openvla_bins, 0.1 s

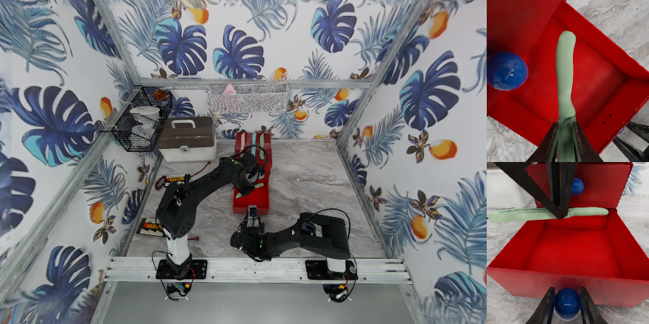R 35 239 845, -5 -57 82, 100 -3 4, 26. L 18 136 862, 24 48 84, 56 64 -53, 18. Camera 862, 0 -63 -77

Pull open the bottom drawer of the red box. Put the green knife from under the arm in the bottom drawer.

128 128 128 128 128 128 0 128 128 128 128 128 128 0
